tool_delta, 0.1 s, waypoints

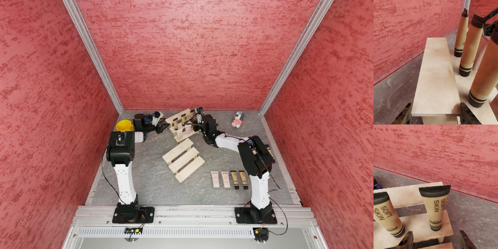R 66 737 644, -39 32 86, 91 0 41, 49. L -128 776 645, 82 20 54, 55 1 -83, 51. Camera 894, 1 78 63, 100 -1 0

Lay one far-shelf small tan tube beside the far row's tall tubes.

R517499499500505501501 L500500500500499500493
